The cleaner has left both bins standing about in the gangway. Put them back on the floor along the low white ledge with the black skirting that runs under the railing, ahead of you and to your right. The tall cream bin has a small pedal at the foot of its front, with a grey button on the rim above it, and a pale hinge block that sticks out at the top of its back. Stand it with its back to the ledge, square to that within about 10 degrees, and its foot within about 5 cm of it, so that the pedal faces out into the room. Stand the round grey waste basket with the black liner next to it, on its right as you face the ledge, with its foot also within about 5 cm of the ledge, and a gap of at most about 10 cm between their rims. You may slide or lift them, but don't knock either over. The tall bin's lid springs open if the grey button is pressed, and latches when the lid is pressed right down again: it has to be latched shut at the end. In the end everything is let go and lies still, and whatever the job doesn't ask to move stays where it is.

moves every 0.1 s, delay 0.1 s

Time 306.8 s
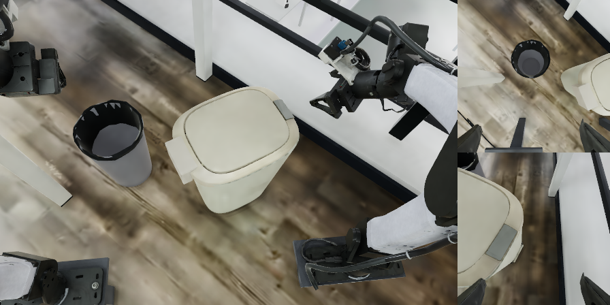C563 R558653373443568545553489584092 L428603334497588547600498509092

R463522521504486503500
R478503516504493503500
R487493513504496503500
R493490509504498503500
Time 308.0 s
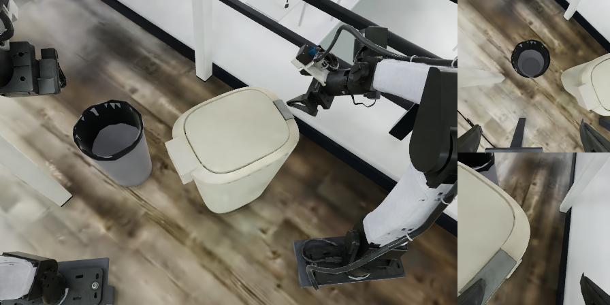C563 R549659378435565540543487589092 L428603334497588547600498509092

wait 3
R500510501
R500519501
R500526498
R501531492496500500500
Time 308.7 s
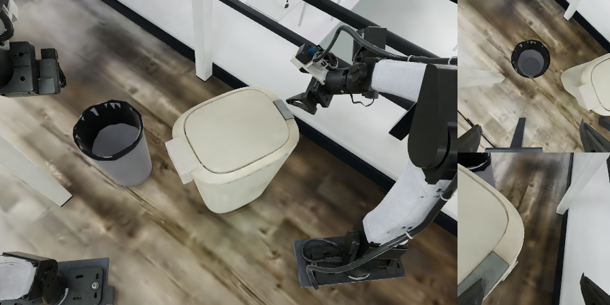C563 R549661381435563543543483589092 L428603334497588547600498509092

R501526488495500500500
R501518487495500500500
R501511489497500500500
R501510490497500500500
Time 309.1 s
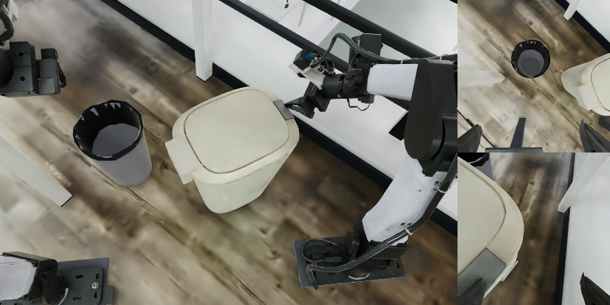C563 R549665381435564542543485589092 L428603334497588547600498509092

R501510489497500500500
R501510489497501500500
R500498490496500500500
R500483491496500500500
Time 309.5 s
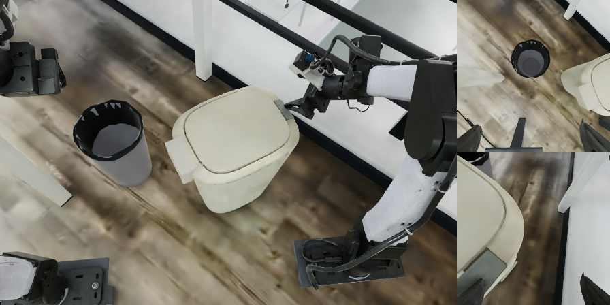C563 R549666380435564542543485589092 L428603334497588547600498509092

R488470494498495496500
R477459501501490493500
R457466505504479487500
R446473510508472483500
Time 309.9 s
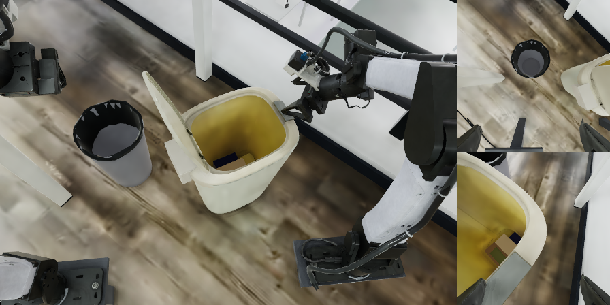C563 R543662374434570528536497593092 L428603334497588547600498509092

R440486510508467480500
R439501506505466477500
R441504506505465477500
R440502508507464477500
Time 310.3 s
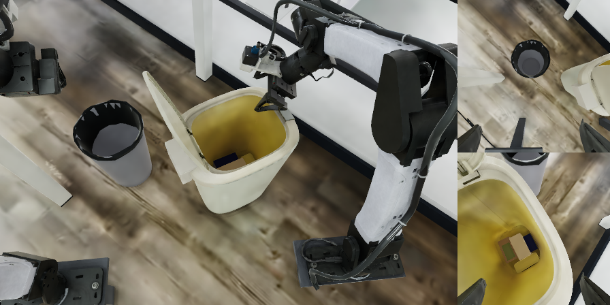C563 R522658372441581502500497600092 L428603334497588547600498509092

R444501510508466479500
R447502510508467481500
R464509512508476486500
R478516514509484492500
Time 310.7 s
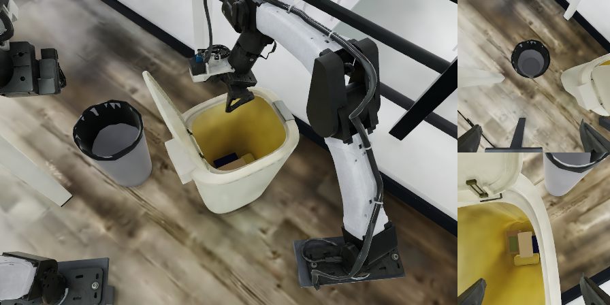C563 R501659370462591481463504593092 L428603334497588547600498509092

R495511512507492495500
R502503510506496497500
R504496509505498498500
R503495509505498498500
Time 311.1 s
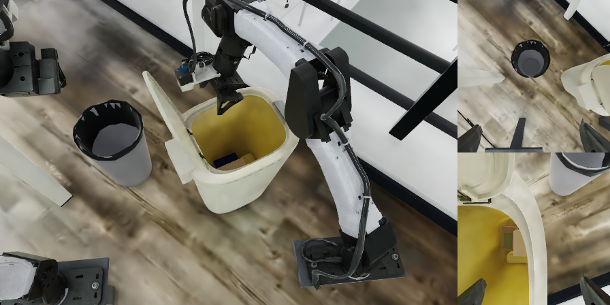C563 R497664371468593480454503589092 L428603334497588547600498509092

R503495509505499499500
R503497509504499499500
R503499506503499499500
R501499505
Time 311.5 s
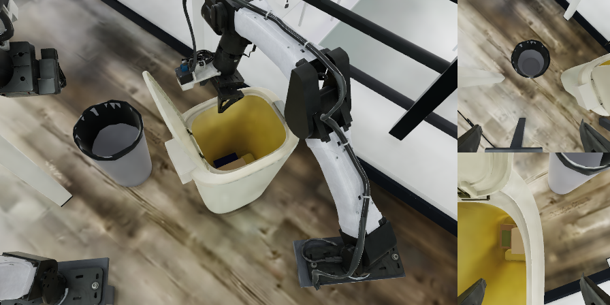C563 R497663373469594482454501589092 L428603334497588547600498509092

hold
hold
hold
hold
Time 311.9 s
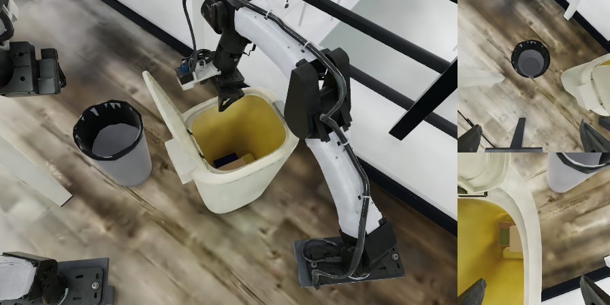C563 R498663373470594484453500588092 L428603334497588547600498509092

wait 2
R500510500500500500467
R501520500500501500467
R503533497498501499484
R505536493497501498500
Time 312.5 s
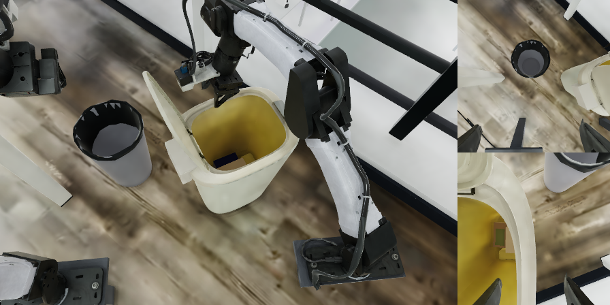C563 R497667374469594485453499588060 L428603334497588547600498509092

R504531495
R505528495
R504517495
R505511494
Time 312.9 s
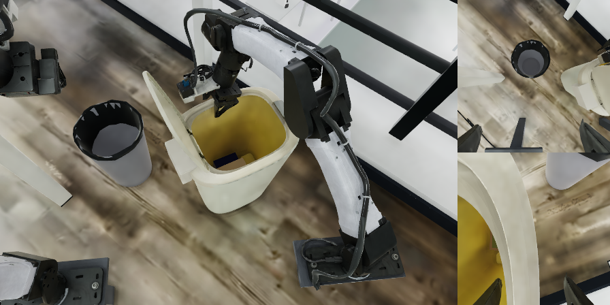C563 R497677374469594485453499588060 L428603334497588547600498509092

R504507495
R504506495
R504505496
R504505496
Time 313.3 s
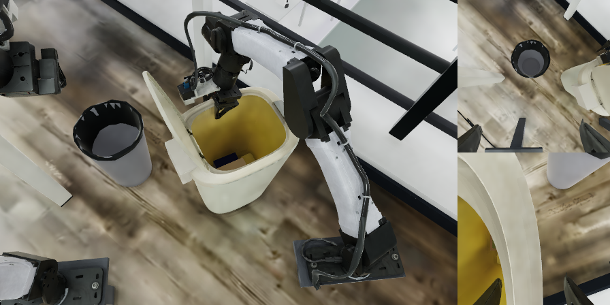C563 R497678374470594484453500588060 L428603334497588547600498509092

R503502497
R502500499
hold
R500498501
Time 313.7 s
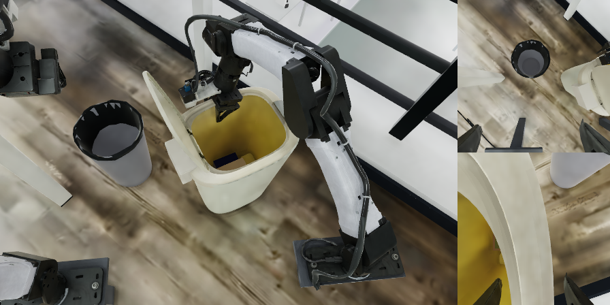C563 R498680373471594483453501588060 L428603334497588547600498509092

R500497501
R500497501
R500497501
R500497501
R500497501
R500497501
R500498501
R500498501500500501460
R500498501501500501460
R500498501501500501461
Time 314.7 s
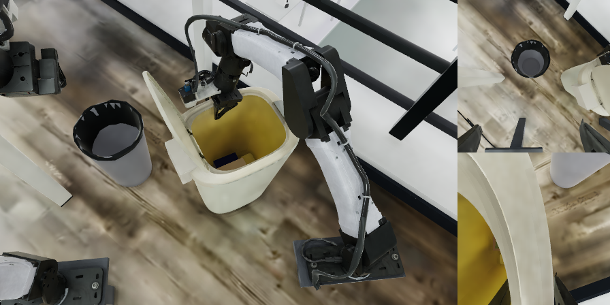C563 R498680373470594483453501588031 L428603334497588547600498509092

R501498498499500500478
R501498498499500500479
R501498499499500500479
R501498499
R501487499
R501477499
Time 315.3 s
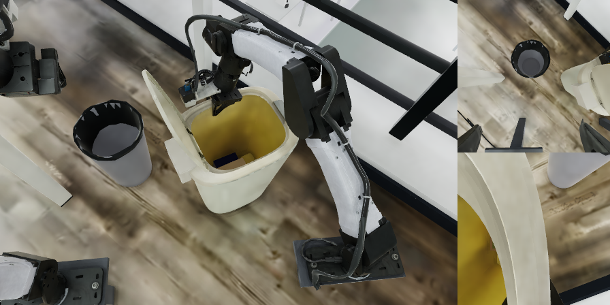C563 R498680373470594484453500588022 L428603334497588547600498509092

R504468501500507500490
R503461506501514502490
R501462511503524506490
R503462510503531507490
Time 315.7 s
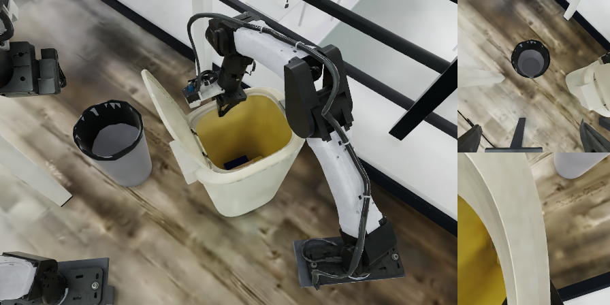C563 R503680373475596484460504591022 L428603334497588547600498509092

R505462508503535507490
R507463507502537506490
R507464506501538507490
R506465507501538508490
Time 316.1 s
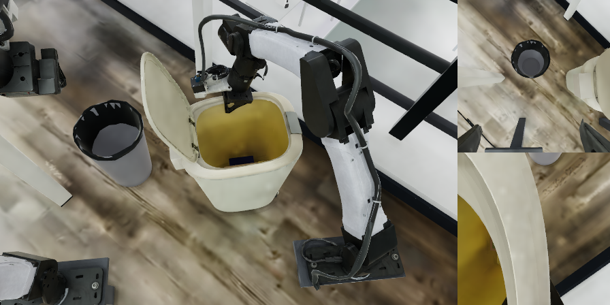C563 R509679375474596497491501600022 L428603334497588547600498509092

R504465508501538509490
R504465510502538509490
R504465510503538509490
R504466511504538509490
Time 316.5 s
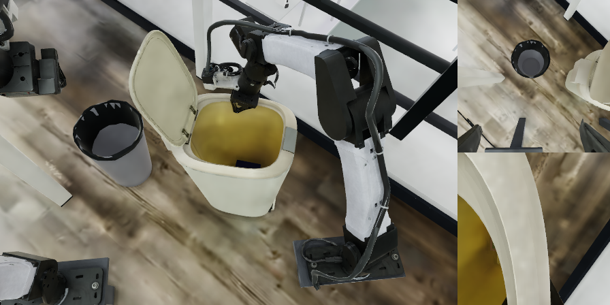C563 R515679376476597506527501596022 L428603334497588547600498509092

R504466513504538509490
R504466515505538509490
R505467516505538509490
R505467517506538509490
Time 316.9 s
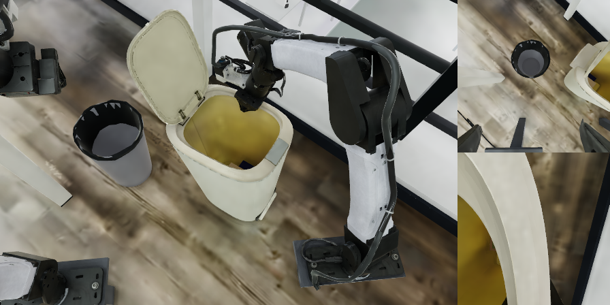C563 R520678377481597514556499583022 L428603334497588547600498509092

R505468519507538509490
R506467521509538508490
R507467522509538508490
R508468523510538507490
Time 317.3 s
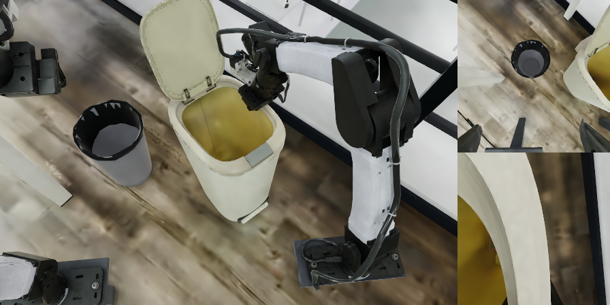C563 R525678377489598519581498558021 L428603334497588547600498509092

R509468523511538507490
R509468524511538507490
R510468525512538506490
R512468526512539505490
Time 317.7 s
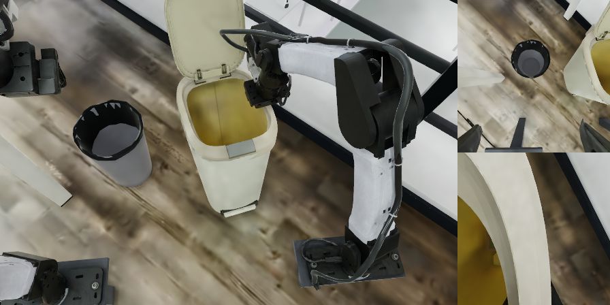C563 R530678379498597523596495527021 L428603334497588547600498509092

R512468525511539505490
R512469526512539505490
R512468531513539504490
R514468536515539502490
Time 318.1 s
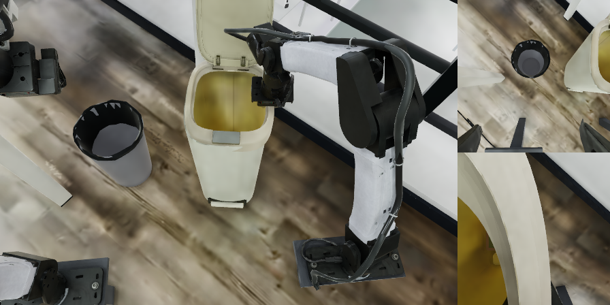C563 R536677378509598520599493488021 L428603334497588547600498509092

R514470540515540502490
R510473540516539503490
R512474547516535504490
R516475553515530504490
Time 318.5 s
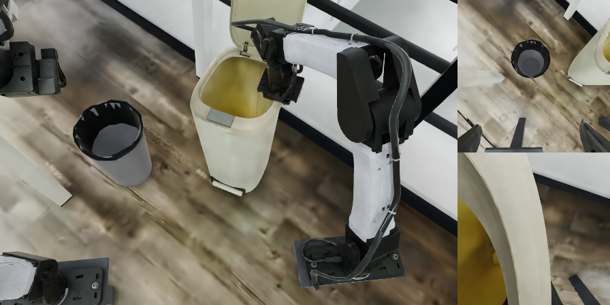C563 R543676381520596517590488458021 L428603334497588547600498509092

R517475557515521504490
R518475557515514503490
R509480546515507502490
R500485535514503502490
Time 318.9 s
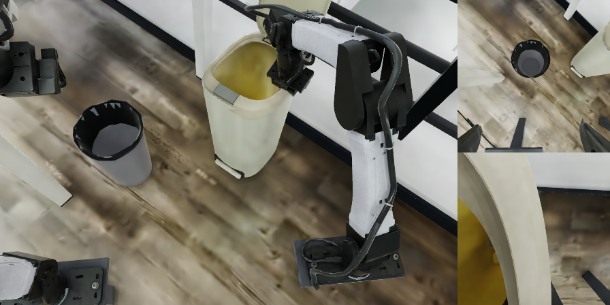C563 R551677390523596514579490440021 L428603334497588547600498509092

R492491529513501502490
R489498526512500502490
R489502522510500502490
R491505518509500501490
